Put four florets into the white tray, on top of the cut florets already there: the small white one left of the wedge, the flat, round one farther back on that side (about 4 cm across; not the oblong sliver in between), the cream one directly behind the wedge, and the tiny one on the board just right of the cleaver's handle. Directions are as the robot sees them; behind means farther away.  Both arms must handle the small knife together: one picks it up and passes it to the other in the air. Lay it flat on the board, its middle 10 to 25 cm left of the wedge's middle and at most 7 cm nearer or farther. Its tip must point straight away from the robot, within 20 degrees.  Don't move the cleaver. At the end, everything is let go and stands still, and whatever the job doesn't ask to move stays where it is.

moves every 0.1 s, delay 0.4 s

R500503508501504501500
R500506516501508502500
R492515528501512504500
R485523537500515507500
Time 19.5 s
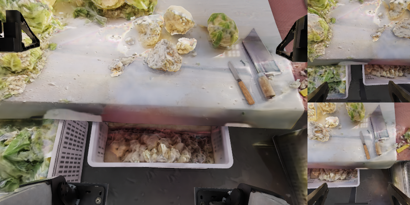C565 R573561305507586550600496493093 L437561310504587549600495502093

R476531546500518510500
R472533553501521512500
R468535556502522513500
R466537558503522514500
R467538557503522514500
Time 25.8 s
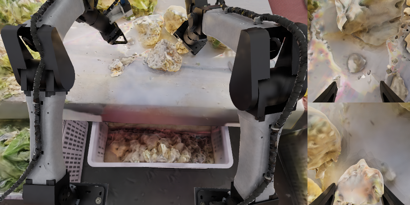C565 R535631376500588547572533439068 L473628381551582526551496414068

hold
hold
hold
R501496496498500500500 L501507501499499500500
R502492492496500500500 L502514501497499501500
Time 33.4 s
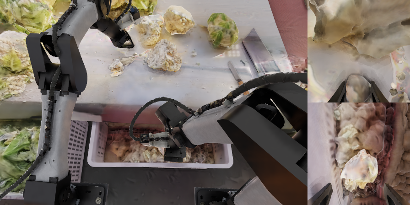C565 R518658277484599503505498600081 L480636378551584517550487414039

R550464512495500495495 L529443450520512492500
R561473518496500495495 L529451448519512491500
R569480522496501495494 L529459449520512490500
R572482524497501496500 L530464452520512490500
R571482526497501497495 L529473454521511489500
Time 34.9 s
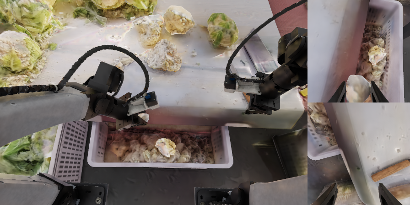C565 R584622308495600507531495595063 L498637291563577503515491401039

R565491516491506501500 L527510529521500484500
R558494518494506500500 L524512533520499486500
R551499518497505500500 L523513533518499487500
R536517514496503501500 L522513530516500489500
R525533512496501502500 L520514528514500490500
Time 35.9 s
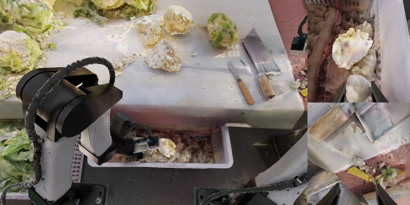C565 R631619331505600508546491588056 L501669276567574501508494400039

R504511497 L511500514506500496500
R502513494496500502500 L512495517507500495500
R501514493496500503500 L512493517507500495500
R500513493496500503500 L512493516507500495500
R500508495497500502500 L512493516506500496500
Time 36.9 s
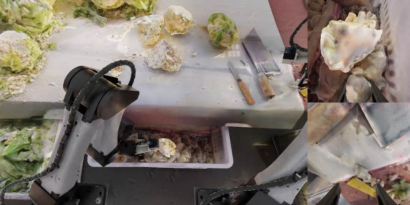C565 R632627330500600502546498589056 L501676277569573502508496400045

R500498501 L509493511504500497500
R500498501 L509493511504500497500
L509493511504500497500
L509493511504500496500
L509493511504500496500
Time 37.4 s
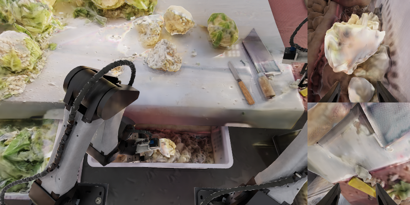C565 R632627330500600502546498589056 L502676278568573503508496400057

L509493511505500496500
L509493511505500496500
L508493511505500496500
L508493511505500496500
L509493511505500496500
L509493511505500497500
L508493511505500496500
L508493511505500496500
L509493511505500496500
R501503502 L509487511504500497500
R503506504501500499500 L509482512504500497500
R504512506502500499495 L507472509503500498500
R506518508502500499495 L504466506501500499500
R506525509 L495461494496500502500
R505529508 L486461481490500506500
R503532505 L480461471485500510500
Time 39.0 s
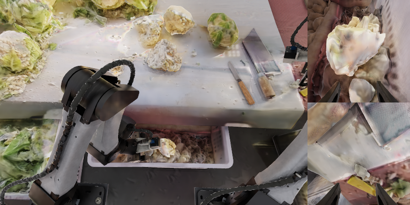C565 R632626331502600503546496589054 L504673280569572504508498400058

R500532501499500501500 L477462468483500512500
R498526499498500502500 L474461477484500514500
R498520499 L471462485486500516500
R500514500 L467461510490499518500
R499512500 L461459528495498519500
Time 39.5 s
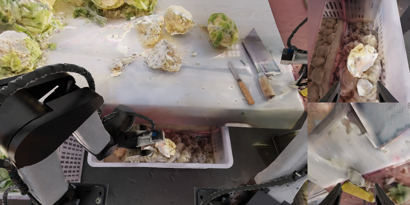C565 R633632333502600504546495589051 L504653280569572503508497400058

R499510500 L452464542495496522506
R499510500 L448467546495496524506
R499509500499500501495 L445472546493496526506
R499509500499500501495 L444479544489495528500
R499508500499500501492 L442482540486495528505
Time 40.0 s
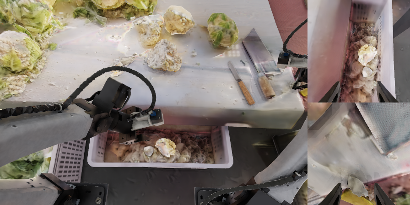C565 R633635332502600504546496589051 L497633292558582504513496401060

R500507500499500501492 L442481539485494528500
R500506500499500501492 L443475541486493526505
R500503500500500500492 L444470543488493525500
R500499501500500500492 L452474542492493521500
R500497501501500500492 L458481538494494517500
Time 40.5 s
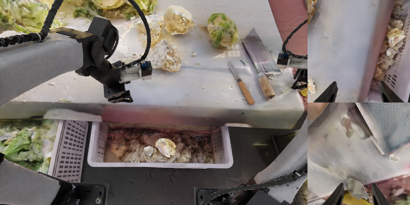C565 R633637332501600503546497589041 L482620321532595506524498403069

R500497500500500500492 L470506525494496512500
R500497500500500500492 L480526518494497508500
R499497500500500500495 L486536500492498505500
R500498500500500500495 L490534493491499503500
R500498500500500500506 L492520493494499502500
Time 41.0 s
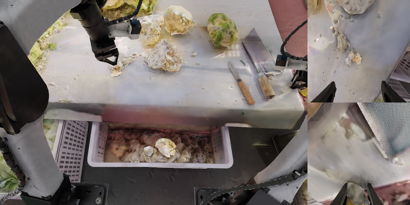C565 R633638332501600502546498589030 L470610347511599509533505406072

R500498500 L492511495496499501500
L492507496497499501500
L492506495497499501500
L492506495497499501500
L492506495497499501500
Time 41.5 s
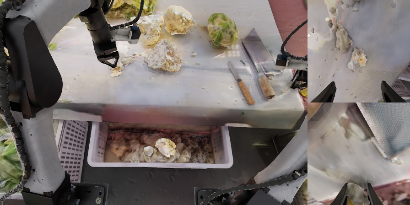C565 R633638332501600503546497589030 L468620347507600502534500406072

L493506495497500501500
L494504496
L497503497
L499502497
L500501497
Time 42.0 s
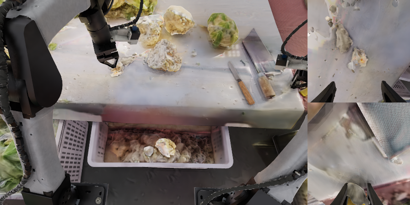C565 R633638332501600502546498589030 L467620347507600501535499406072

L500500498
hold
hold
hold
hold
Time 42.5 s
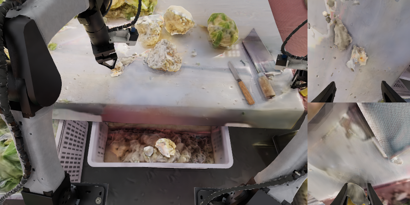C565 R633638332501600502546498589030 L466621346506600500534498406072

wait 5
R497494498 L501503504502502500500
R493488496499501501500 L501507507504505500500
R489473498500501500500 L501515508504509500500
R485457500502501499500 L500524507504512500500
R477448504506499498500 L500531505502513500500
R470441506510498498500 L500534504502512500500
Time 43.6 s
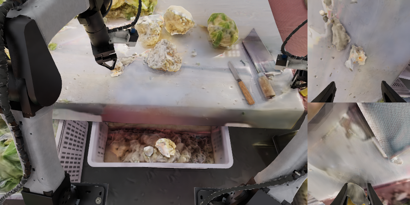C565 R633638332500600502546498589030 L466622347506600500533498406072

R456453495511496501500 L500531503502509500500
R445471488510495504500 L499526501501505500500
R435486477509494507500 L499518501501503500500
R431490476509493508500 L499513499500501500500
R428489474511493508500 L499509498
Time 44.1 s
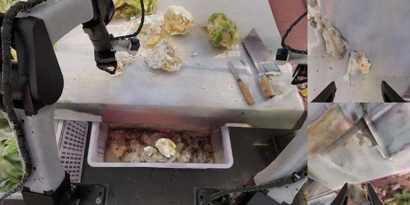C565 R624625331500600504543497590030 L466632346506600499520498402072

R428484475512494507500 L499506498
R428488475513494507500 L499505499
R429493475513495508500 L499505499
R429503474512495509500 L499505499499500500495
R429509474511496510500 L499505499499500500495
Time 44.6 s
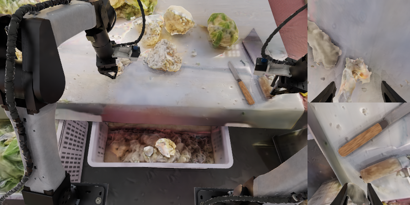C565 R595623315488599505534499594030 L466636346506600499518498402072

R428513475510497510500 L499504499499500500492
R428515475509498511500 L499502499500500500492
R428517476509498511500 L500501500500500499492
R428519475508498512500 L500500500500500499492
R434524480508498511500 L500498500501500499492
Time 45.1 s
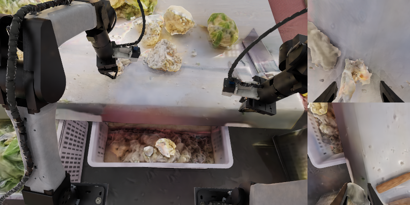C565 R566625300479597510523495597030 L466637346506600498517497402065

R439528485508498511500 L501498500500500500492
R454535497510499510500 L502498500500500500492
R465539506513500509500 L502497500500500500492
R478544515514502508500 L502497500500500500492
R485546521514502507500 L502497500500500500492
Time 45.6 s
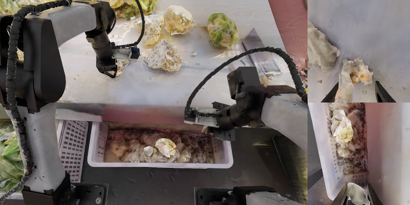C565 R540636285469595510512494599030 L466638346506600498518497402050

R489544522513501506500 L502497500500500499492
R490541521512501506500 L502497500500500499495
R491537518511501506500 L502498500500500500495
R492534515509501505500 L501498500500500500506
R492529513508501505500 L501498500
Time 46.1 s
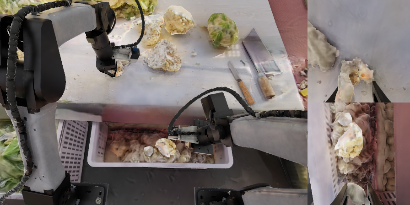C565 R533657282466593511511492599030 L466638346506600498518497402043

R493525511507501505500 L500498502
R493519509506501504500 L501498502
R494515507504500504500 L501498503
R495511502502500503500
R497509496500500503500
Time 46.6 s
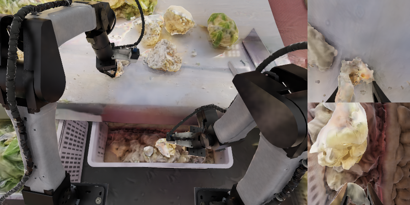C565 R533674282466593513511491599030 L465637345506600497518496402043

R497504494
R497500495
R496498497
R497498496
R497498496500500503522
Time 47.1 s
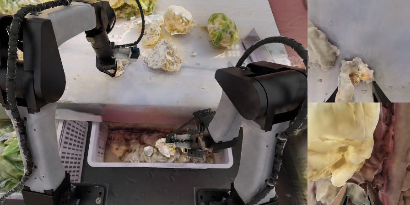C565 R533680282466593513511491599030 L466637346506600498518497402043

R497498496500500502522
R496498496499500503514
R497499490497500502500
R497499490497500502500
R497500491497500502500
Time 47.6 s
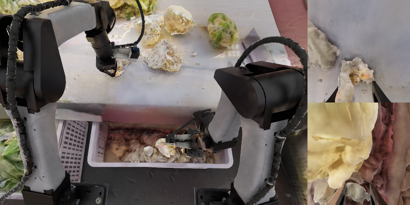C565 R533680284465592516512487598050 L466637346506600498518497402043

R498500492496500501500
R499500492496500501500
R499501493497500500500
R500501494
R500501495
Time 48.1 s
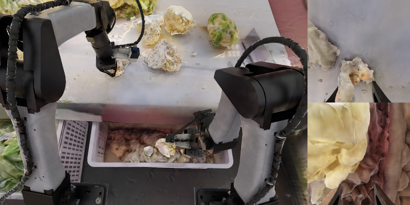C565 R533679284464592516512487598051 L466637346506600498518497402043

R501501495
R501501496
R502501496
R502501497
R502501497
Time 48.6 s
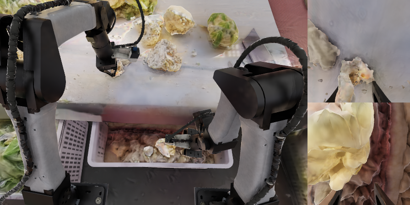C565 R532679283463592515512488599051 L466637346506600498518497402043

R502501498
R502501498
R502501498
R502501498
R502501499
R502501499
R502500499
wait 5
R502495500 L499493496
R502489500499500499500 L498486494
R503480496497500499500 L499474490501500498500
R501472500498500499500 L500461487502500497500
R500460505500500500500 L507455477504501494500
R502454497497501499500 L513456466504502492500
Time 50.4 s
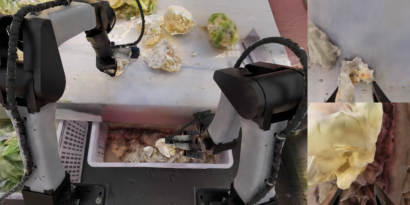C565 R533678279464593511512493599051 L466637346506600498518497402043

R503446494495501498500 L521469447502503490500
R503441495494501498500 L527480438501504488500
R503436507497503497500 L533491432501505487500
R504433519500505497500 L536495434503504486500
R514437536504513495500 L536503437505503486500
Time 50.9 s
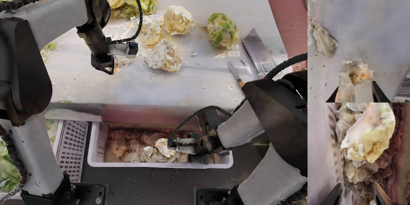C565 R534664272466594501511503599051 L467625338511599502517500402043

R524442549507520492500 L535510440506503485500
R540451562507531488500 L534521441505503486500
R549455572508538486500 L533529442504502486500
R557460576506543484496 L530536452504502488500
R561464575503544484500 L527539463505502488500
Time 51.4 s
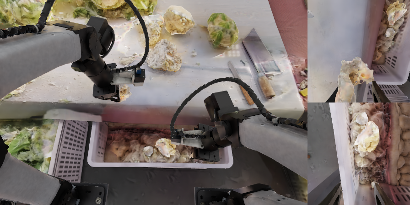C565 R537641275470595499519507598051 L478625307524597499510497401043

R563467572499545484495 L522541484508501489500
R564467570498546485500 L519543498511501490500
R564463572499545486500 L515546509511500491500
R564460571500545487500 L512548512510500493500
R559467570504539489500 L510546512509500494500
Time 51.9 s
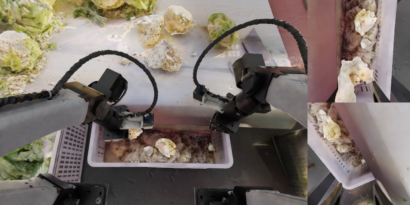C565 R556628296487599503564506577047 L486641283533594496504495400043

R554477566507534491500 L509543510508500494500
R541499552507523493500 L507539508507501495500
R532515546508516494500 L505536506505501496500
R521520532507509495500 L505530505504501496500
R517518527508505495500 L505527504504501497500
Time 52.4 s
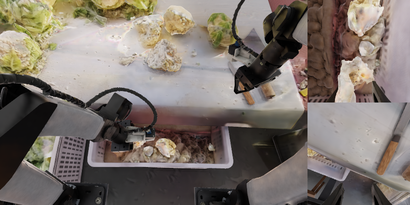C565 R576618320499600497593502536046 L487662283536593500504498400043

R517506528511503494500 L504521503503501497500
R517501528512502494500 L503518501502501498500
R517498530512502494500 L500513496500501499500
R517498529512502494500 L497511491498501500500
R517498529512502494500 L497506491
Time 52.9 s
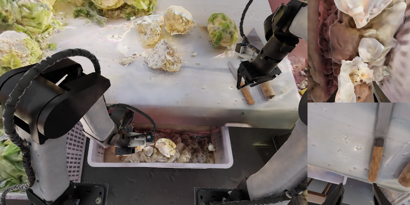C565 R579626322498599490597504525046 L487676282536593500504498400043

R517497529512502494500 L498503492
R515496528512502494500 L498502493
R512496525511502496500 L498502492
R507496519509501497500 L498502493498501500517
R504497513506500498500 L498502493498501500517
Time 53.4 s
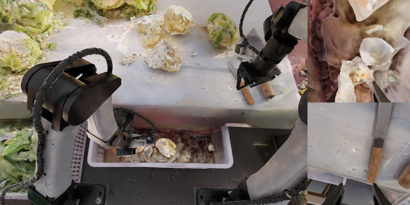C565 R581627324500600491597502525046 L487680282536593500504498400043

R502498507503500499500 L498501493498501500511
R500498503 L498501494
L498500495
L498500496
R498500498 L499500497
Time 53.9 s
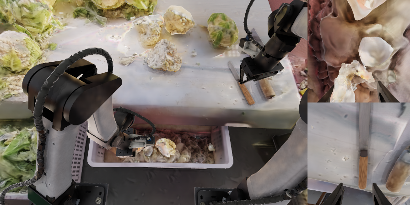C565 R584626329504600500597496523046 L487680282536593499504497400059

R499500498 L499500498
R499500498
R499500498
R499500498
hold
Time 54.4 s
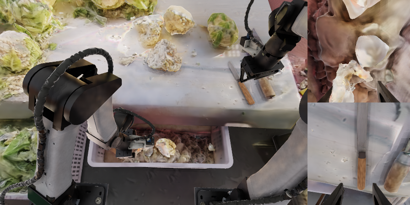C565 R584626330504600501597496523046 L486680281536593498504496400059

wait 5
R500505503 L500495500
R501509507501500500500 L500490499
R503515512 L498481497499500501500
R504520517503500500500 L498473497498500501500
R505524519504500499500 L497464494496500502500
R505524520505500499500 L494459489494500503500
R504523515503500500500 L491451484492500504500
R502524509 L489447480491500505500
R501520503499500501500 L492440483492499504500
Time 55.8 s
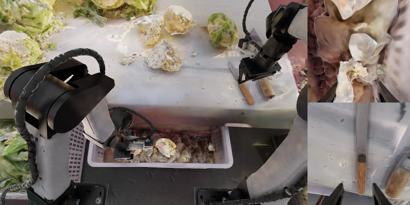C565 R584630331504600500597496523046 L486674279535594496504495400059

R500516500 L496435488493498502500
R500512499 L498431500497492496500
R500510500 L498431508499487490500
R500508501 L489437515501476484500
R500507501 L482443521502467479500
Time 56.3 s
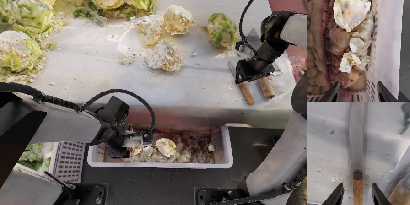C565 R585636334504600501597496523046 L485652277534594493504491400059

R500507501500500500492 L474449526506459476493
R500507501499500500492 L469453529509455474493
R500507500499500501484 L463457528511453475492
R500506500499500501484 L460456532514451476500
R500502501500500500484 L458456534518451479495
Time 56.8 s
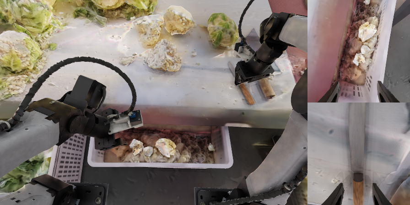C565 R585637334504600501597496523042 L480628286551585514532496405056

R500499501501500500485 L455457535520450481500
R500498501501500500487 L458461531521456486500
R500499500500500500489 L460462529521460490500
R500499500500500500490 L471467522519471494500
R500499500500500500494 L479470515517480497500
